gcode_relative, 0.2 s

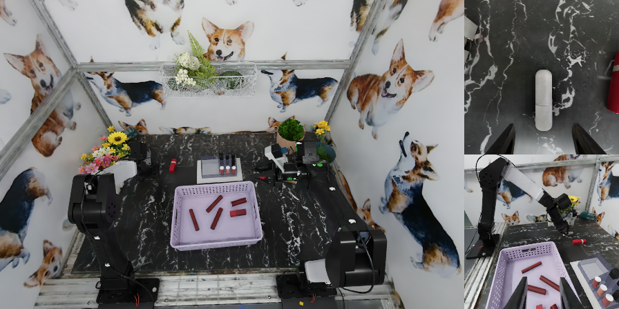R 286 -128 292, 8 98 -16, 99 -9 -5, 32. L 471 322 40, 48 7 -88, 15 -99 0, 58. Camera -129 -44 889, 64 -2 -77, -3 -100 0

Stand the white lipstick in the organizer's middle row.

T1 G91 G1 X0.0 Y0.0 Z0.0 A0.0 B0.0 C0.0 S32.0
T2 G91 G1 X2.1 Y0.1 Z-5.2 A0.0 B0.0 C0.0 S58.0
